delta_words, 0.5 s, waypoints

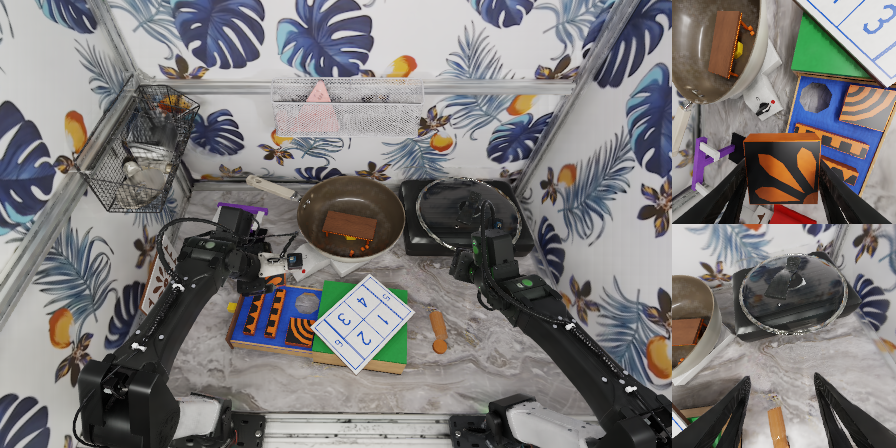R 324 702 454, 12 66 74, 97 8 -23, 65. L -148 717 426, 33 87 37, 11 35 -93, 64. Camera 902, 1 78 62, 100 -1 0

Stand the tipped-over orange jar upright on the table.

R left 44 down 109 near 149 tipnear 4 ccw 16 tipright 2 open 1 L right 0 tipaway 0 close 41
